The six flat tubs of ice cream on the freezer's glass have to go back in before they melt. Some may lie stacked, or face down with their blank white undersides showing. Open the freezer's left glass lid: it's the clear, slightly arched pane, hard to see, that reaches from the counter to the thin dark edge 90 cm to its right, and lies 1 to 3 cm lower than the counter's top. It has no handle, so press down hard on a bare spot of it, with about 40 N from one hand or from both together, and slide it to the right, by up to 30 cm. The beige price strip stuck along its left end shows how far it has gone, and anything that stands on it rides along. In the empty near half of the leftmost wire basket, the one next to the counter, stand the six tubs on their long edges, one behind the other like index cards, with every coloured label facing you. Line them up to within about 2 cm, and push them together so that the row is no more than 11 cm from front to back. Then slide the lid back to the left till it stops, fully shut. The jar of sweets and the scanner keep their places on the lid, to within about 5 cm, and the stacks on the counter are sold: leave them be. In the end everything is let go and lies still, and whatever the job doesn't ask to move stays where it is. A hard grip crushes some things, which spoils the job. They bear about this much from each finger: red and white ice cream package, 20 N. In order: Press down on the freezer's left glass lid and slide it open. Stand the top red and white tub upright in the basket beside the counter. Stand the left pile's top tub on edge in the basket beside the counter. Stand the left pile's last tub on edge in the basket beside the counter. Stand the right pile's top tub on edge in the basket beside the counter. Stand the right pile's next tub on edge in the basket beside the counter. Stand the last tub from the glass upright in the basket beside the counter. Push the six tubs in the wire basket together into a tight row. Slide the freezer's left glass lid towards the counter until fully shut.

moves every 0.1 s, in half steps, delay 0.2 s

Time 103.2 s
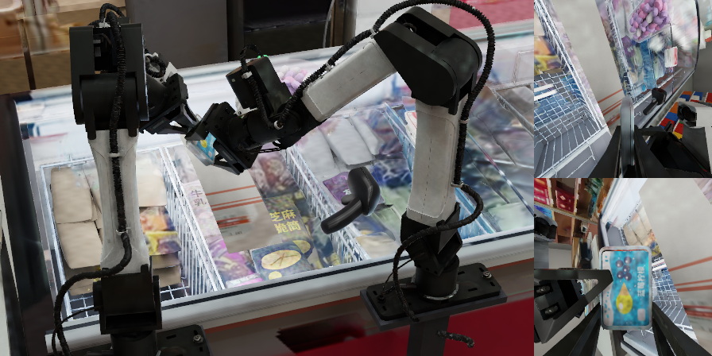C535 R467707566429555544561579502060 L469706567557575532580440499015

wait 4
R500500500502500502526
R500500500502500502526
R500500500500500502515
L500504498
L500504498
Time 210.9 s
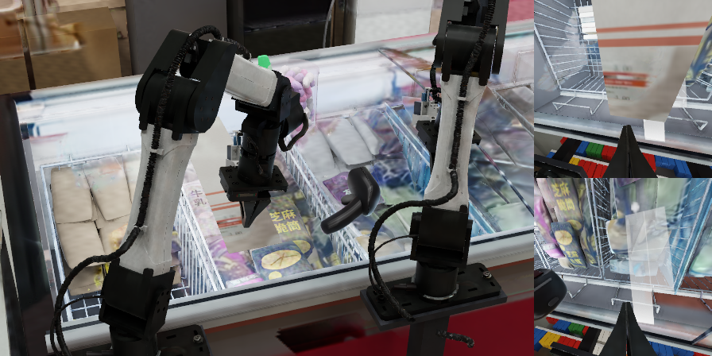C535 R571737580480598494592521533000 L491735536481598493593520532000

R498528494494500502500 L508532496
R496528492492500502500 L508530494
R496526494492500502500 L508524494
R498522494494500502500 L508520496
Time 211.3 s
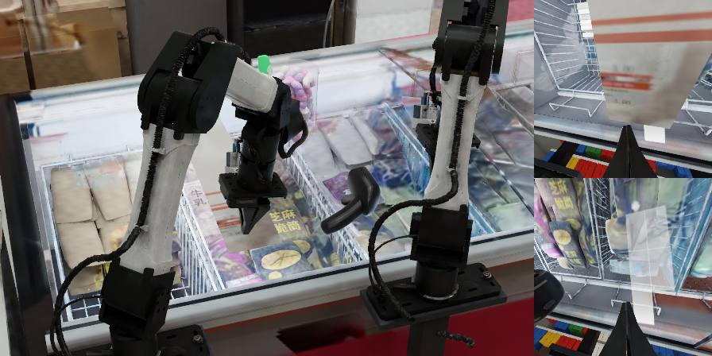C535 R571739579479598493592522533000 L490738535481598492592521532000

R498520494494500502500 L510516497
R498518494 L508516496
R498518496494500502500 L508516496
R498516496 L508516494
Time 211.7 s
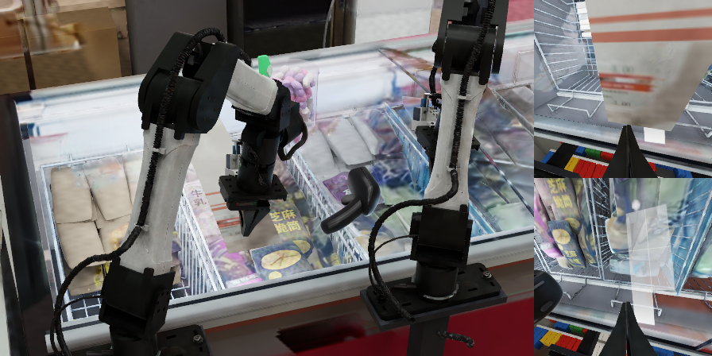C535 R571740579479598492592522532000 L490738535481598492592520532000

R498508498 L506512496
L504506498
hold
hold
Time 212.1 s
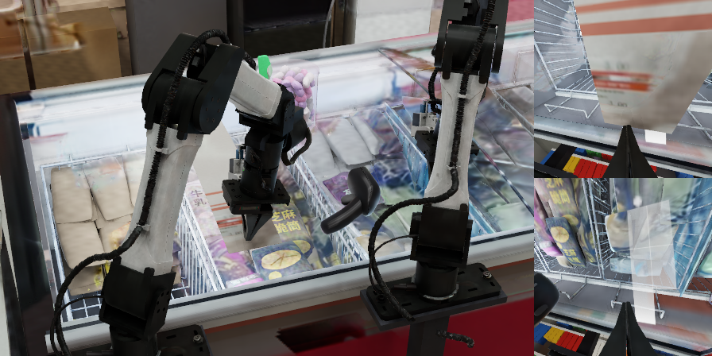C535 R570742578479597490592524532000 L492740534480598492593521531000

hold
R498514496498500500500 L494516498498500504500
R494530492496500500500 L490534491496500506500
R491540483492500502500 L485544485494500508500
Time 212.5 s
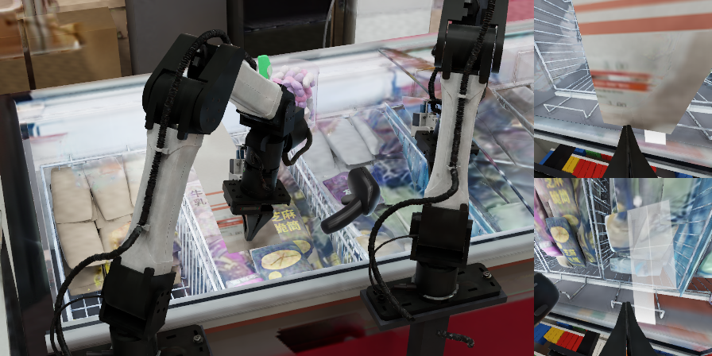C535 R570742578479597490592523532000 L492740534480598492592521532000

R487546475488498503500 L479546479492500508500
R486548471488498503500 L475554475488500507500
R484556465484498503500 L470564466485500509500
R484558463484498503500 L472562470485500509500
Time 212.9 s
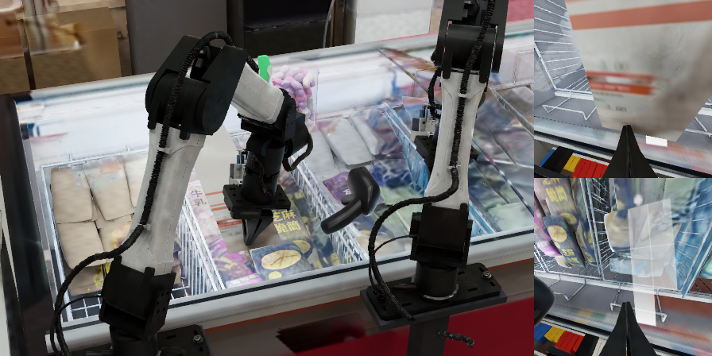C535 R570744578478597489592524531000 L491742534479597491592523531000

R484558461484498503500 L472562468485500509500
R478560459484498503500 L468562466485500509500
R472560460484498503500 L462562464485500509500
R462558458484498503500 L452562459485500509500
R452558455486498501500 L442562455483500509500
R439556449484496501500 L429560452483500509500
R423556444484496503500 L415558447481500509500
R407556439482496507500 L397558440479500511500
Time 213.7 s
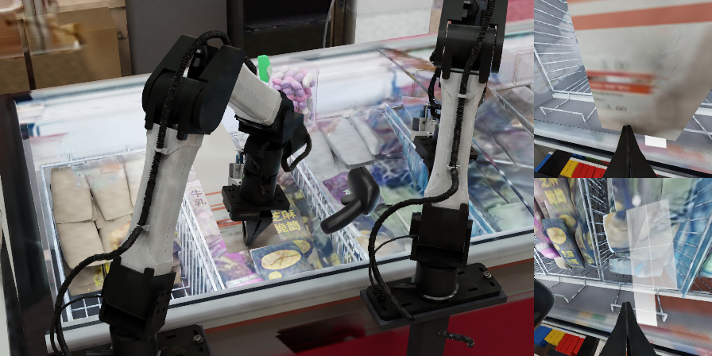C535 R570745578480598491593522530000 L491743534481598494593520532000

R395554434481496509500 L385556438477500511500
R386554432481496509500 L378554433477500513500
R384552431481498509500 L374552431477500511500
R384550431483500509500 L374550431479502511500
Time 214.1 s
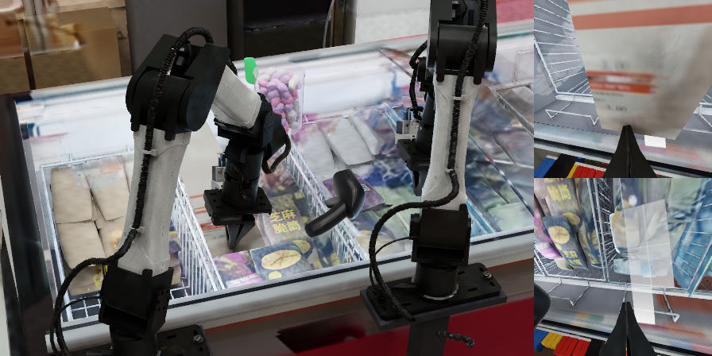C535 R562745575483598491593519531000 L483743531482598495593518533000

R386548432483502509500 L376550431479504511500
R389548434486502507500 L380548433481506509500
R393546434486504507500 L383546433481508509500
R395546436486504505500 L386544432484508507500
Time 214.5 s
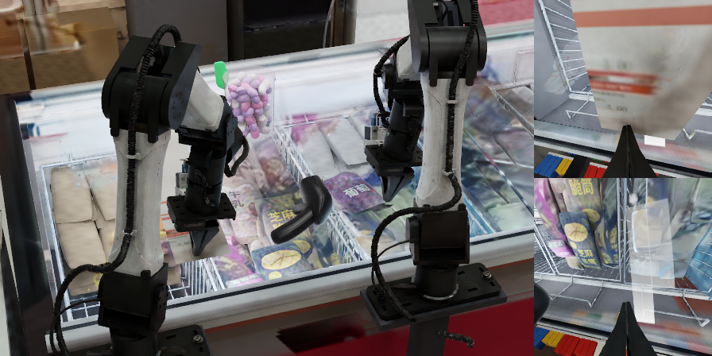C535 R547745570484598490592519533000 L468743527483598493592519535000

R399546436486504505500 L388542432484508507500
R401544438486504503500 L391540434484508505500
R403544439488506501500 L395540434484508505500
R407544441490506501500 L397538434484510503500
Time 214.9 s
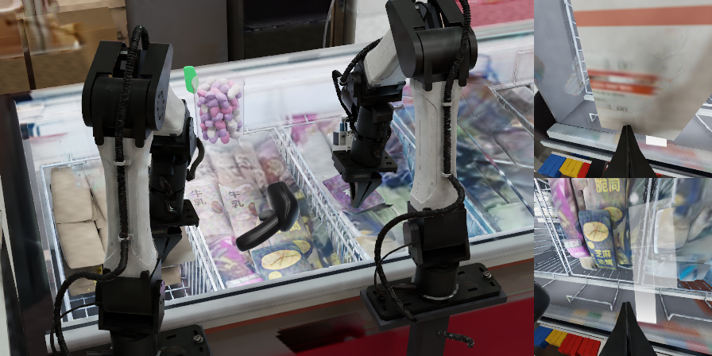C535 R534745566483598489592520534000 L455743523483598492592519535000

R411544443490506499500 L403536437486510503500
R439544453490506499500 L431534446486510503500
R449548453488506497500 L441534449486510501500
R458550454486504495500 L449534451488510499500
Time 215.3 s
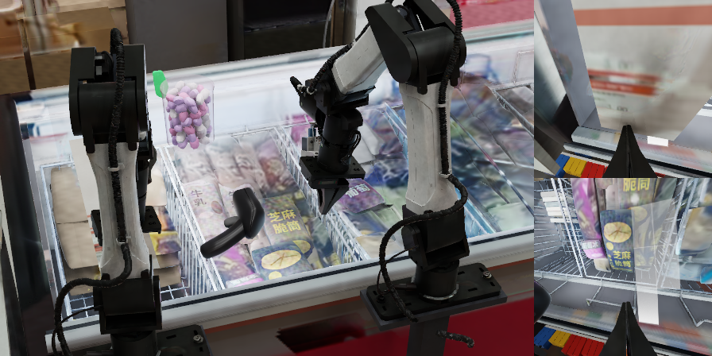C535 R518745561482598489592521534000 L439742517482598491591520536000

R464552456488504491500 L455534453490508495500
R476552459488502491500 L468534458490506495500
R482552461489502489500 L472532458490506495500
R486552463489500489500 L478532461490506493500
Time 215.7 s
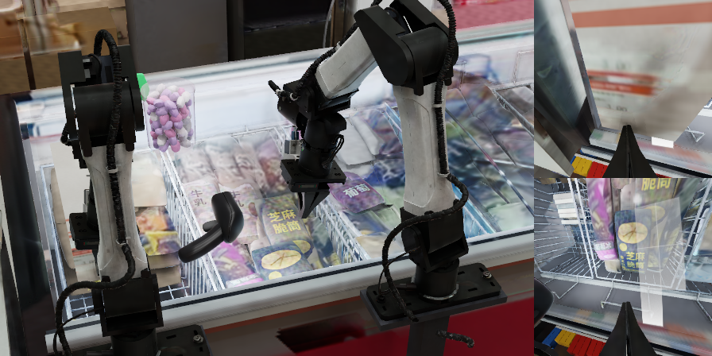C535 R509745558479597489592523532000 L430742515479597491591523534000

R490552463489500487500 L480532461490504491500
R490550465491498487500 L482532461490502491500
R494550466491498487500 L484532463490502491500
R496552466491498487500 L488532463492504492500
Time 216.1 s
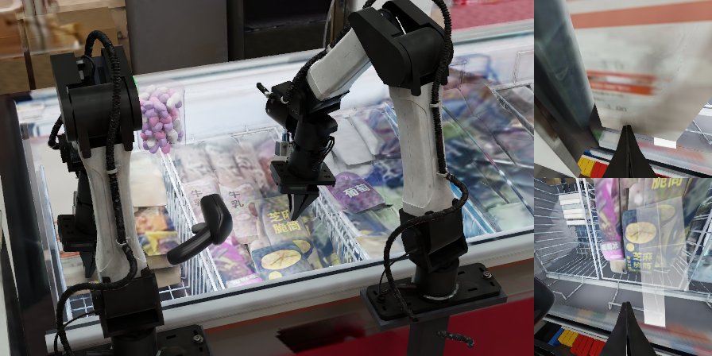C535 R505745557478597488592524531000 L426742514479597490592523532000

R496552466491500485500 L488532463492504492500
R494552466491498487500 L486532463490502493500
R494552466491496489500 L486532463490500497500
R496550466490494491500 L486530463490500499500
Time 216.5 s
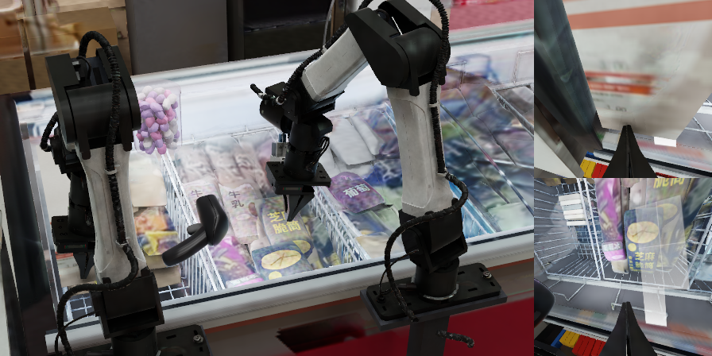C535 R504745557480597489593523530000 L425742513481598491593520531000

R496550466490494493500 L488528463490498501500
R496548466490494493500 L488528463490498501500
R500500500500500500500 L500500500500500500500
hold
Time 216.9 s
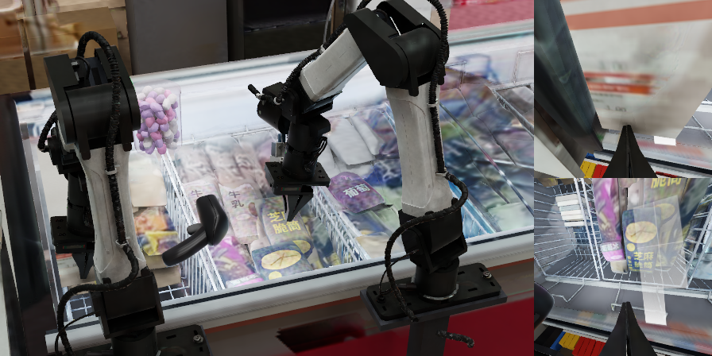C535 R504745557481598489593521529000 L425742513483598492593519530000

R500500498 L500502494
R498498498 L498500496
R496496498 L498498494
R496494498 L498496494
R498492498 L498494494
R498492500 L498492494
R498490498 L498490494
R498490498 L500488494
R498490498 L500486494
R498490498 L500486494
R498490498 L500486494
R498490498 L500486494
R498490498 L500486494
R498490498 L498488498
R498490498 L496488504
R498490498 L496488508
R498490498 L496490508
